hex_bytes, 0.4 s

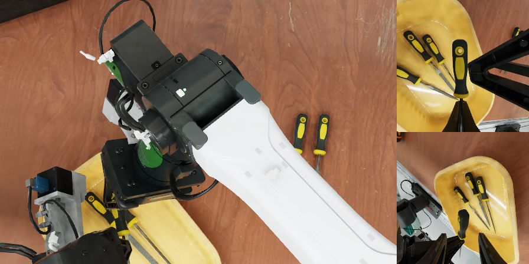R -86 622 105, -46 84 -28, 81 53 26, 41. L -94 643 45, 39 85 35, 86 -47 20, 3. Camera 756, 0 96 28, 100 0 0

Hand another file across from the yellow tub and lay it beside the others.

8028028598008008008B57F98037FB7FF8017F4FFF
